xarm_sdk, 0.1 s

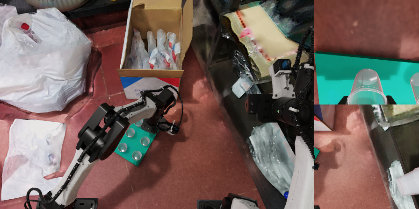R 272 -324 466, 50 -1 -87, 1 -100 1, 94. L 339 -10 54, -1 2 -100, -93 36 2, 35. Camera 17 -36 1055, 39 1 -92, 1 -100 0
right.set_servo_cartesian([272.3, -324.4, 466.4, 179.1, -29.9, 1.3])
right.set_gripper_position(850)
left.set_servo_cartesian([339.2, -10.5, 54.0, 178.8, 0.9, -111.3])
left.set_gripper_position(321)

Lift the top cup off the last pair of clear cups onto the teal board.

right.set_servo_cartesian([272.2, -324.2, 466.6, 179.1, -29.9, 1.3])
left.set_servo_cartesian([341.8, -12.3, 52.0, 179.3, 0.4, -111.6])
left.set_gripper_position(298)
